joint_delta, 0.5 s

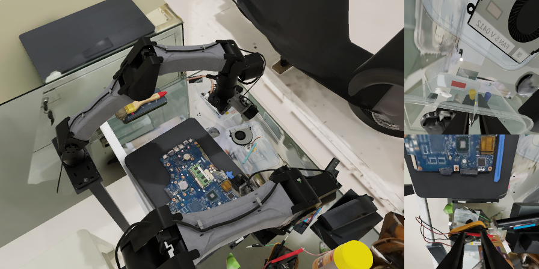R joints -7 98 83 -76 -5 -102, 305 -250 133, -2 10 -99, 100 8 -1, 28. L joints -12 145 130 -75 0 59, 474 131 18, -2 1 -100, -95 -31 2, 15. Camera 78 -343 872, 29 43 -85, 84 -55 0

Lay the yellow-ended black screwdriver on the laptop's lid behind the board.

R500500500500500500499 L500504497511498500501
